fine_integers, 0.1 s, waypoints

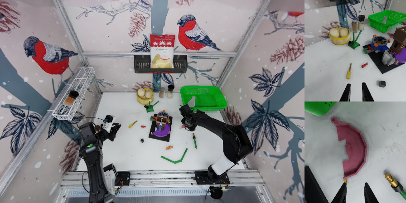R 338 -210 79, 36 -19 -91, -69 -71 -12, 27. L 251 276 227, 76 -54 -38, -58 -81 -1, 16. Camera -127 74 901, 65 -1 -76, -1 -100 1
33835,-21041,7881,27997,-11705,6406,2749,25053,27554,22739,22443,-7260,15168,1594

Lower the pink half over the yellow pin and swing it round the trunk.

34040,-22357,7130,26634,-11881,6840,2666,25060,27603,22737,22440,-7240,15156,1596
